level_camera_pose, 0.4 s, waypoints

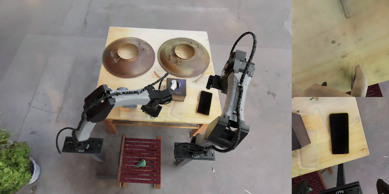R 359 732 426, 7 98 19, 94 0 -35, 93. L 38 928 391, 2 99 10, 89 3 -46, 38. Camera 1437, 1 88 47, 100 -1 0
R590683357507598519594500465093 L509732348502599510589503454038

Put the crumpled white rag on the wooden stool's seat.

R590683357507598519593500465093 L498726310509599506554500416000
